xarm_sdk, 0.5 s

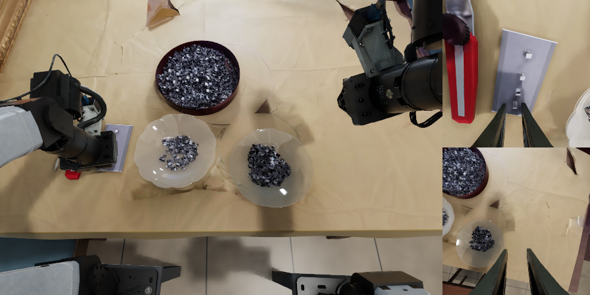R 309 -198 193, 47 8 -88, 32 -94 8, 32. L 252 275 21, 16 3 -99, 18 -98 0, 25. Camera 59 1 549, 40 3 -92, 4 -100 -2
right.set_servo_cartesian([308.9, -198.3, 192.6, 174.6, -27.8, 21.1])
right.set_gripper_position(292)
left.set_servo_cartesian([251.9, 275.5, 20.8, 179.7, -9.3, 10.7])
left.set_gripper_position(227)

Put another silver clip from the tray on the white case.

right.set_servo_cartesian([308.9, -198.3, 192.6, 174.6, -27.8, 21.0])
right.set_gripper_position(291)
left.set_servo_cartesian([239.0, 277.3, 80.0, 179.7, -9.5, 10.7])
left.set_gripper_position(234)
